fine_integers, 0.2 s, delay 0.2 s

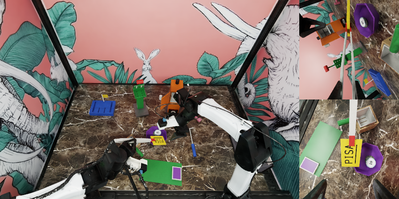R 269 -43 163, -15 49 -86, 95 32 1, 74. L 210 130 174, 84 -39 -38, -16 49 -86, 21. Camera -129 65 887, 64 -1 -77, 0 -100 2
26886,-4315,16288,-15639,-21790,-4422,7435,20995,13016,17353,-7714,19726,-10309,2149

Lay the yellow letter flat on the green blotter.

27894,-2756,15099,-15911,-21828,-4572,7522,20985,12938,17386,-7711,19717,-10400,887
